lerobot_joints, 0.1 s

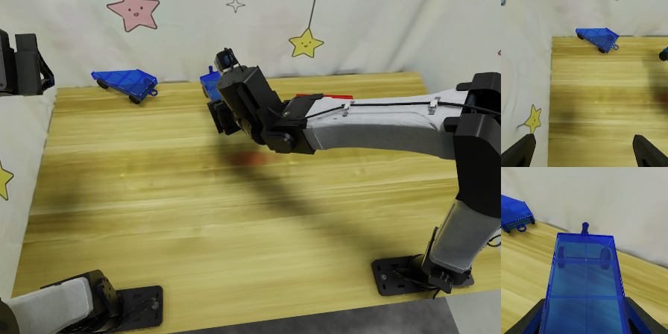R joints 52 112 73 -1 28 14, 384 50 118, 80 24 -55, 36 -93 11, 71. L joints 12 76 99 -83 7 10, 274 348 315, 50 -2 -86, 0 -100 2, 92. Camera -38 87 631, 44 -11 -89, -12 -99 6
{"right_j1.pos": 52.0, "right_j2.pos": 111.6, "right_j3.pos": 73.4, "right_j4.pos": -0.9, "right_j5.pos": 28.3, "right_j6.pos": 13.8, "right_grip.pos": 77, "left_j1.pos": 12.2, "left_j2.pos": 76.0, "left_j3.pos": 98.8, "left_j4.pos": -83.4, "left_j5.pos": 7.2, "left_j6.pos": 10.4, "left_grip.pos": 100}

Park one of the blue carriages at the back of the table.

{"right_j1.pos": 52.8, "right_j2.pos": 117.8, "right_j3.pos": 77.7, "right_j4.pos": -6.3, "right_j5.pos": 41.4, "right_j6.pos": 26.8, "right_grip.pos": 32, "left_j1.pos": 12.2, "left_j2.pos": 76.0, "left_j3.pos": 98.8, "left_j4.pos": -83.4, "left_j5.pos": 7.2, "left_j6.pos": 10.4, "left_grip.pos": 100}
